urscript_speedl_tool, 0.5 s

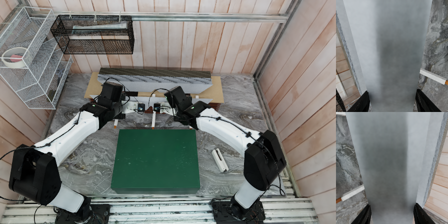R 69 713 522, 2 68 73, 5 -73 68, 59. L -196 716 533, 4 69 72, -4 72 -69, 59. Camera 898, 1 83 56, 100 -1 0

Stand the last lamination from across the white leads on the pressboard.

speedl(in_tool([0.007, 0.115, 0.065, -0.88, 0.11, -0.01]), a=5) # right
rq_move(119) # right
speedl(in_tool([0.009, -0.114, 0.062, 0.89, 0.00, -0.02]), a=5) # left
rq_move(118) # left
